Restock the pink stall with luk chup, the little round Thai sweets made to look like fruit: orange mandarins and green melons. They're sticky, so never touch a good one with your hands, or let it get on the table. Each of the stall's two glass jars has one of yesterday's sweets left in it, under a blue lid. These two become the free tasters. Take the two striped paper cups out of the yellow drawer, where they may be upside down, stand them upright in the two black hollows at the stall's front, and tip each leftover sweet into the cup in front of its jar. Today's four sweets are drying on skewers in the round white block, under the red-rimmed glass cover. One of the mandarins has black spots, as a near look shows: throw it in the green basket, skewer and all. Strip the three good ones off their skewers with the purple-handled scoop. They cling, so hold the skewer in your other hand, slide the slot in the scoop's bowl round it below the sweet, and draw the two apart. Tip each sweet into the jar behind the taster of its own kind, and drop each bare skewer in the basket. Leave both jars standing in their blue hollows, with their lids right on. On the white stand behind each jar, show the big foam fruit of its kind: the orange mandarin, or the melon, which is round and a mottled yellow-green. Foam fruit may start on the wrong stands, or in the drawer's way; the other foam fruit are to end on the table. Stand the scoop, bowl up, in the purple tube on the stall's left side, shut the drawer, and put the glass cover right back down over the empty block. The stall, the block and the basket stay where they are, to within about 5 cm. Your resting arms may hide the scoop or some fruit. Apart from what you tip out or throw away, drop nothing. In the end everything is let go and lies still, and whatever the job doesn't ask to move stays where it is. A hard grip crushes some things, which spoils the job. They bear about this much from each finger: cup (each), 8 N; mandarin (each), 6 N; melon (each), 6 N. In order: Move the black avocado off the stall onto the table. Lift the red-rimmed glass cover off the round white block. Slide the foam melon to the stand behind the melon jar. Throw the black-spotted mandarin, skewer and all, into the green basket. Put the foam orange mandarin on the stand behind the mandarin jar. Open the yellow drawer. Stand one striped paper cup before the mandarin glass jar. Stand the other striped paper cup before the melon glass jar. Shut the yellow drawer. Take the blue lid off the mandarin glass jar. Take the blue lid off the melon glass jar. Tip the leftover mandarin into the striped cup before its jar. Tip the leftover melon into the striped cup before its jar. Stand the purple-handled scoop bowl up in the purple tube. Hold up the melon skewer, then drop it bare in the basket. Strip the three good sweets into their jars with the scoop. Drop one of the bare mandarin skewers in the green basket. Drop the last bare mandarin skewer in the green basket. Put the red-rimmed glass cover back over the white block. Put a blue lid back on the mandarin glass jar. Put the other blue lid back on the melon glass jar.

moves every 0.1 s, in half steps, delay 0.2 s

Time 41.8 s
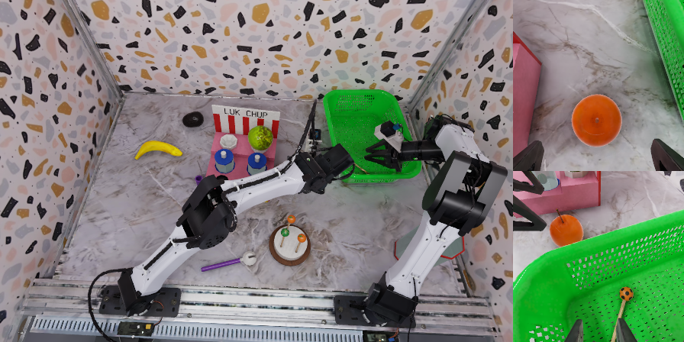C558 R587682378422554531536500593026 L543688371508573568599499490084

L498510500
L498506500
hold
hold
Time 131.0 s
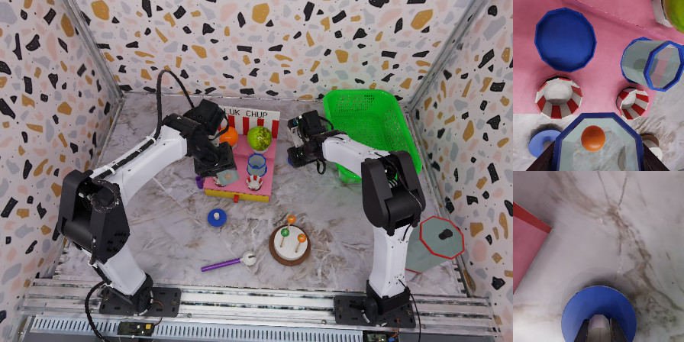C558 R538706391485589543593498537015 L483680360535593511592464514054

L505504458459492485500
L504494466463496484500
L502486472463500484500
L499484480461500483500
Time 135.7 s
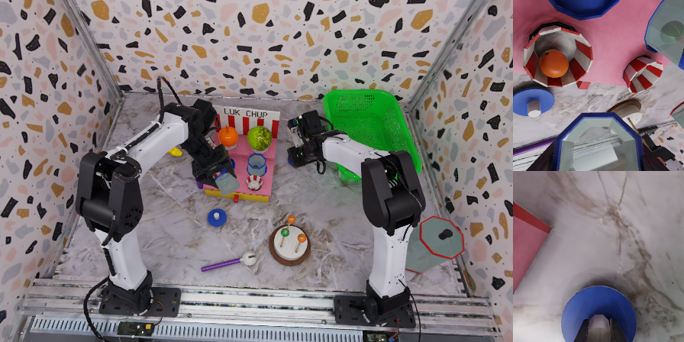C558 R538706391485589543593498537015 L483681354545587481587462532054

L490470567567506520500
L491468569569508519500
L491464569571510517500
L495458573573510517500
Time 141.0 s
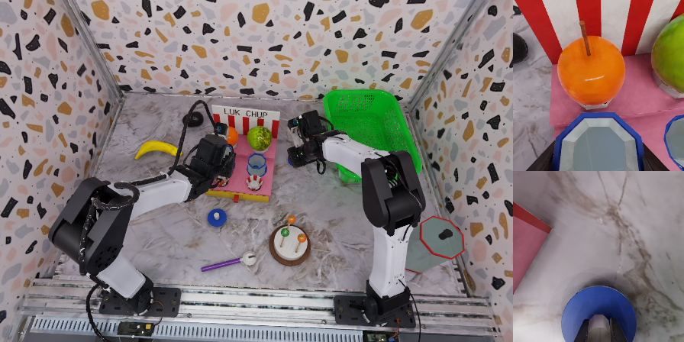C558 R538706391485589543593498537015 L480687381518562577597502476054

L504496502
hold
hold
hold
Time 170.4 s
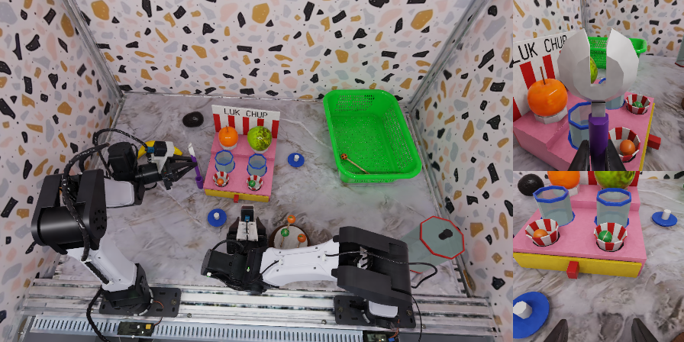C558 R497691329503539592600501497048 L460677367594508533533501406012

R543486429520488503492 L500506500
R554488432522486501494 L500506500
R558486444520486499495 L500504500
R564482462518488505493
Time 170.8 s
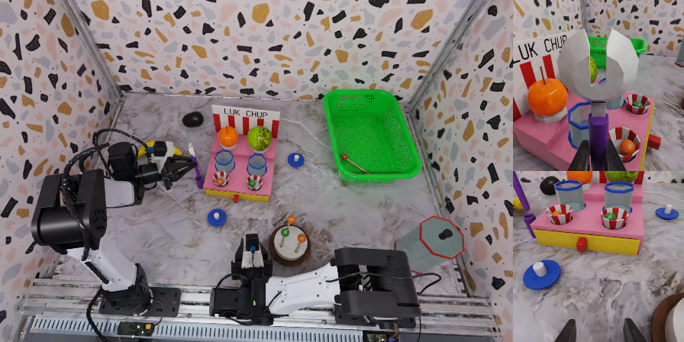C558 R498693315494532594600503506036 L460677367594508533533501406012

R567480480517490511494
R567480490513492515500
R546478493511494517500
R532480496509496511500
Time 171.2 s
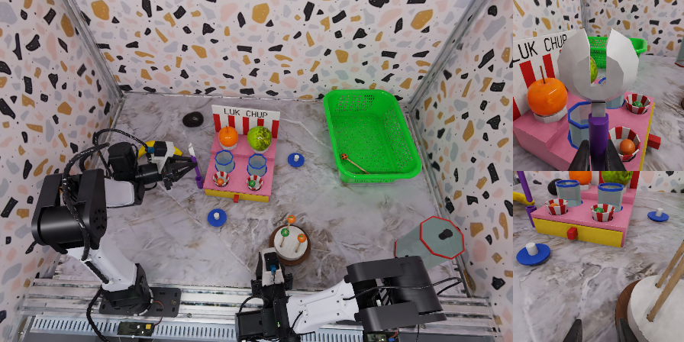C558 R510695307485526595599500515027 L460678367594508533533500406012

R526480500509498507500
R528482504508498503500
R528482504508498501500
R526484502508498499500
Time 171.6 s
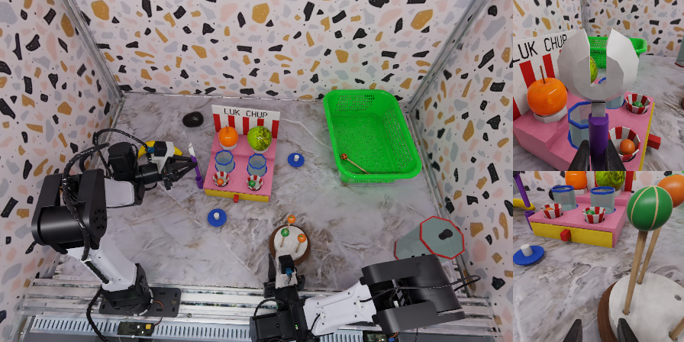C558 R516695306482523595598504518027 L460678367594508533533500406012

R522484503508498497500
R522486503508498495500
R524486504508498495500
R518484503508498495500
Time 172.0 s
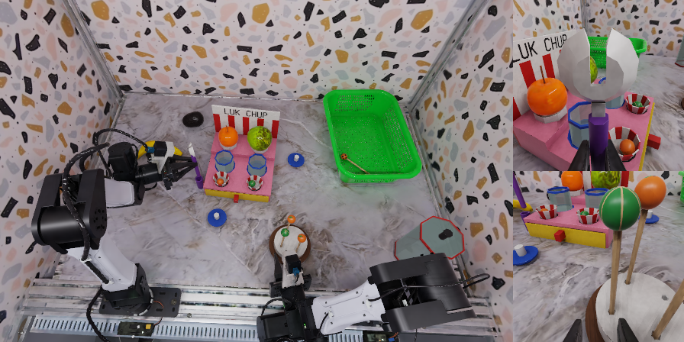C558 R519695306481523596598503519027 L460678367594508533533500406012

R512484501506498498500
R508484501506498498500
R508484501506500498500
R508486501506500498500
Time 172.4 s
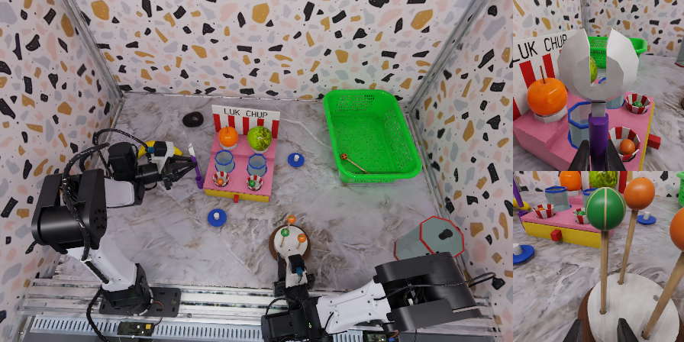C558 R521695307481522596598502519027 L460678367594508533533500406012

R506486502506500498500
R506488502
R506492502
R506496502
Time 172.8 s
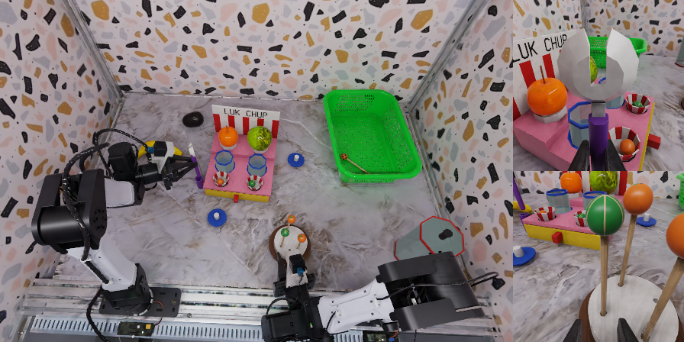C558 R521694306480521596598503520027 L460678367594508533533500406012

hold
hold
hold
hold
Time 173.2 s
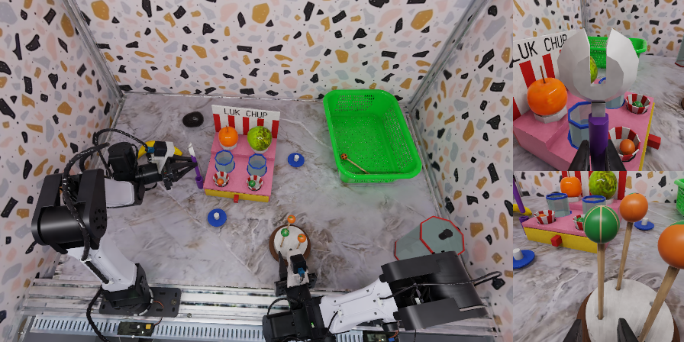C558 R521693307480520596598502520027 L460678367594508533533500406012

hold
R488496507500498504500 L498504498
R479492515502498506500 L496508496
R478490524503498508500 L496510496
R476488528501500510500 L498510494
R478488528501500510500 L498508494
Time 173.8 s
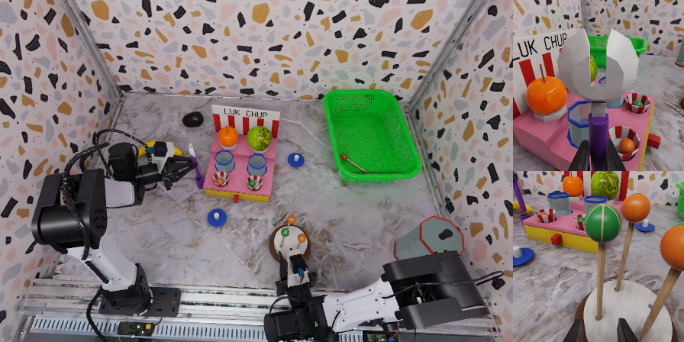C558 R522693307479519596598499521027 L460678367594508533534500406012

R476488526499498510500 L498506494
R484498527497498508500 L498502496
R490506527494498504500 L498500498506500502500
R489508519494498504500 L498498498508500501500
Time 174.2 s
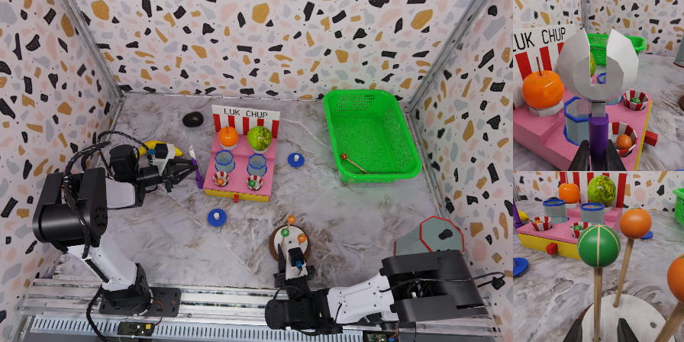C558 R521692312481516597598499519027 L460680366594509533533497406012

R485508509494496504500 L498496500508500501500
R482508503494494504500 L498496500506500502500
R484508503494496504500 L498496500
R488508503494496504500 L498496500
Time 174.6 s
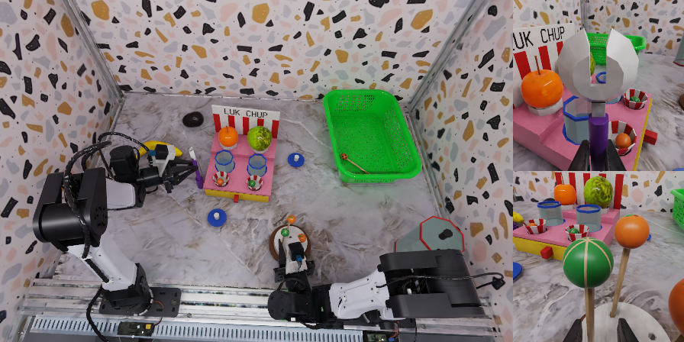C558 R522691315482516597598499518027 L460681366594509533533497406012

R488510503494496504500 L498496500
R490508501494496504494 L498496500
R492504501496498502494
R496502500498498502488
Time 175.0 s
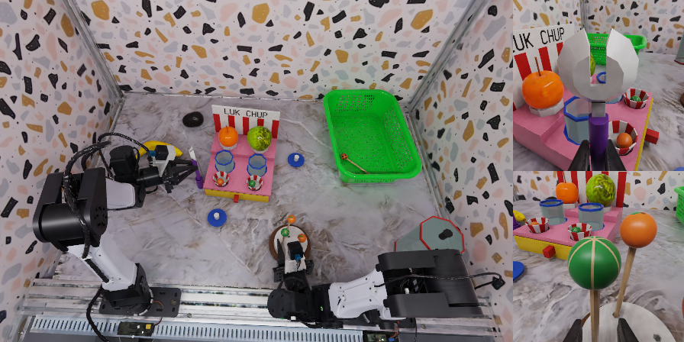C558 R521692315481517597598500519027 L460680366594509533533500406012

R498500500500500502488
R498498500500500502490
R500500500500500500493
R500498500500500500495
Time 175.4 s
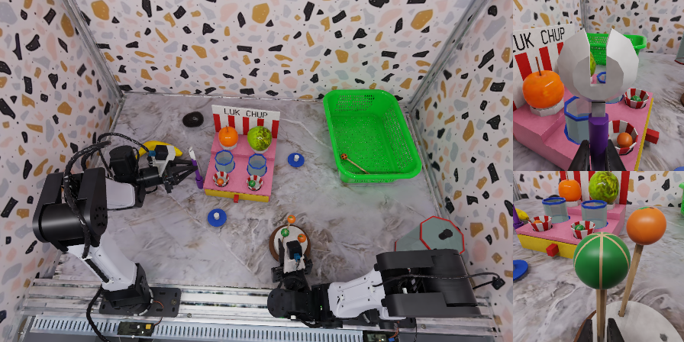C558 R520693315480519596598502520011 L460681366594509533534500406012

hold
L500496500
hold
R500498500500500500504
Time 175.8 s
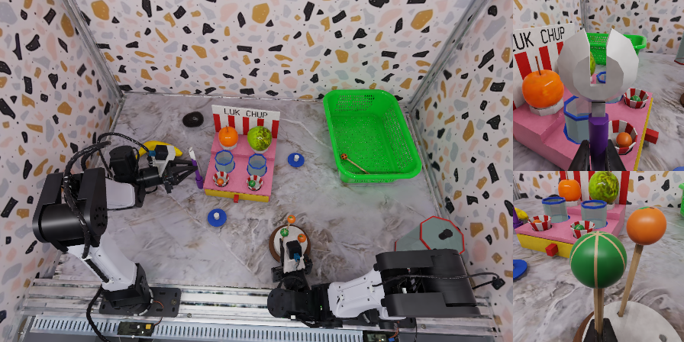C558 R520693315480519596598501520004 L460681366594509533534499406012

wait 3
R502494500500500498500
R504488500500500494500
R504482500
R504476502
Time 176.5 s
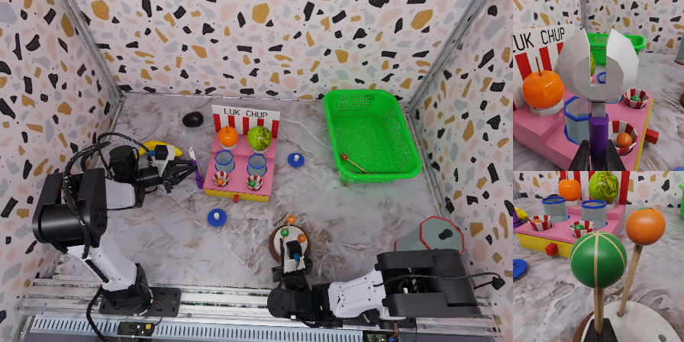C558 R520693315480519596598500520004 L460680366594509533534499406012

R504474502
R504474502502502494500
R504480502502502494500
R502482502502502496500
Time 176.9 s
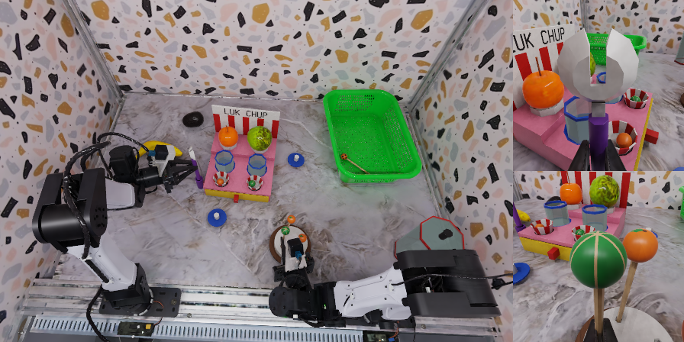C558 R520689315479520596598501521004 L460680366594509533534499406012

R502484502
R500480502502502498500
R498478502502502500500
R496476502502502504500
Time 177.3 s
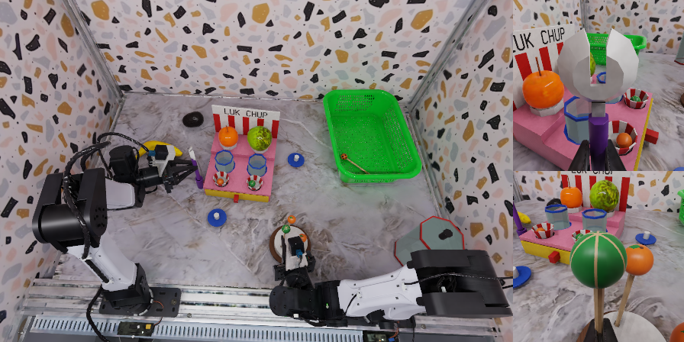C558 R520687315479520596598500521004 L460680366594509533534499406012

R496478502
R496482502
R496486502
R496490502
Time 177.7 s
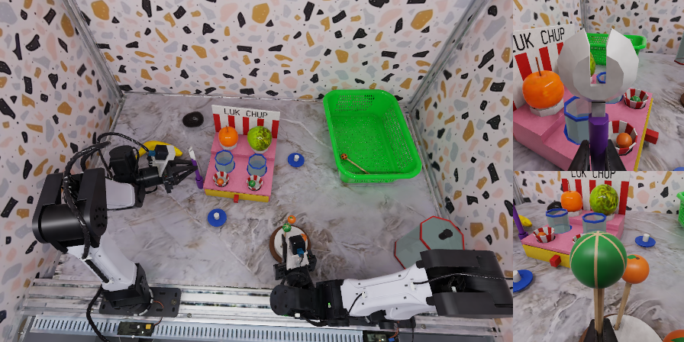C558 R520684315479520596598501521004 L460680366594509533534499406012

R496490502
R498490502
R498490502
R500494502
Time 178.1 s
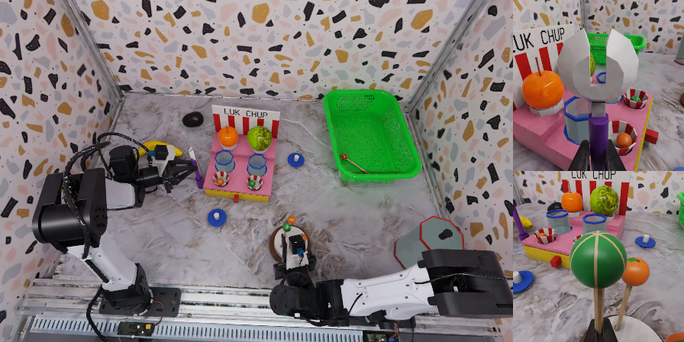C558 R520684315479520596598501521004 L460680366594509533533499406012

R502496502
R502496502
hold
hold
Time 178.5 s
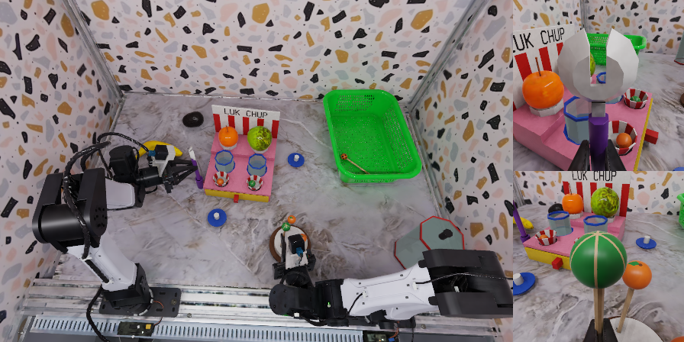C558 R520683315479520596598501521004 L460680366594509533533499406012

hold
hold
hold
L500502502
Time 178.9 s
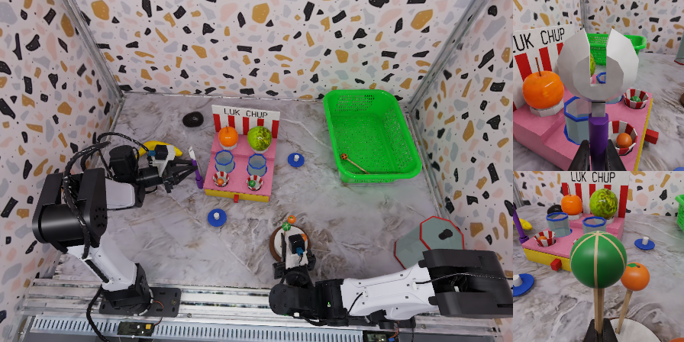C558 R520683315480519596598501521004 L460680366594509533533500406012

L500504502
L498506502
L500510502
L500514502
L500518502500500500500
L500524502
L500532500
L500528500
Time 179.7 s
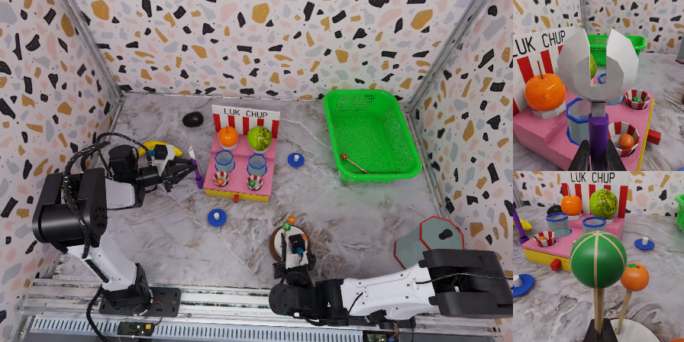C558 R520683315480519596598501520004 L460680366594508534534502406012

L500524498
L500522500494498500500
L500522500494498500500
L500522500494498500500
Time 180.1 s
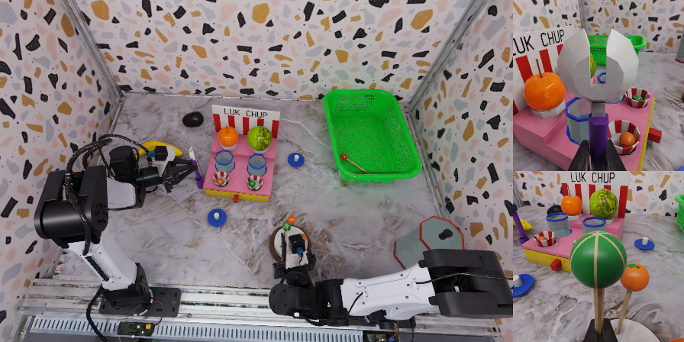C558 R520683315480519596598501520004 L460681366594508533533502406012

L500522500494498500500
L500522500494498500500
L500520502492496501500
L500516502494496500500
L500510500
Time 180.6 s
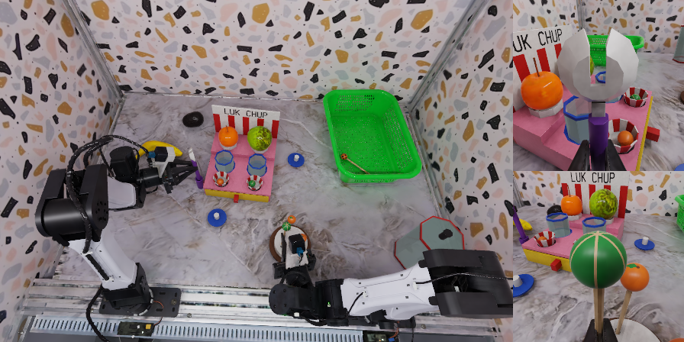C558 R520683315480519596598501520004 L460681366595507532532502405012

hold
hold
hold
hold
